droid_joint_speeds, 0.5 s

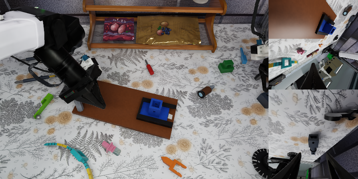R joints -16 126 109 -84 8 -37, 358 -435 80, -23 -8 -97, 35 -94 -1, 65. L joints -22 107 84 -72 42 -22, 264 78 127, -31 -59 -74, 13 -80 58, 0. Camera -30 4 590, 59 -2 -81, -2 -100 1

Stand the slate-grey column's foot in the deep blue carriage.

[0.00, -0.01, -0.02, 0.02, 0.00, -0.01, 0.31, 0.00, 0.00, 0.00, 0.00, 0.00, 0.00, 1.00]
